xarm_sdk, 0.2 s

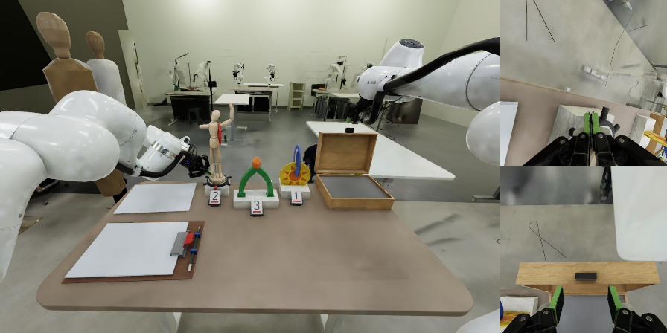R 807 -456 325, 57 1 -82, 2 -100 0, 58. L 769 206 65, 36 -61 -71, 36 -61 71, 0. Camera -87 5 555, 89 0 -46, 1 -100 1
right.set_servo_cartesian([807.0, -455.9, 324.6, -179.8, -35.0, 1.0])
right.set_gripper_position(593)
left.set_servo_cartesian([768.6, 205.5, 65.3, 134.9, 0.1, 30.2])
left.set_gripper_position(0)

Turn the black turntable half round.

right.set_servo_cartesian([807.1, -456.1, 324.5, -179.8, -35.0, 1.0])
left.set_servo_cartesian([762.0, 210.4, 65.2, 134.8, 0.1, 31.7])
